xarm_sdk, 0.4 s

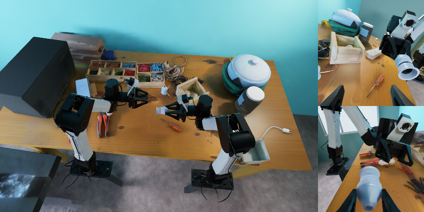R 284 -56 182, -6 100 -2, 99 6 -11, 38. L 359 64 166, 10 -99 -9, -93 -13 33, 68. Camera -133 -33 935, 50 3 -86, 8 -100 2
right.set_servo_cartesian([284.0, -55.8, 182.0, -97.7, -83.6, 11.4])
right.set_gripper_position(342)
left.set_servo_cartesian([359.1, 64.0, 165.6, 104.4, -69.8, -7.5])
left.set_gripper_position(611)

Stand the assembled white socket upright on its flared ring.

right.set_servo_cartesian([285.0, -72.3, 158.1, -113.5, -64.0, 10.3])
right.set_gripper_position(285)
left.set_servo_cartesian([373.0, 38.5, 148.3, 123.0, -67.3, -12.5])
left.set_gripper_position(607)
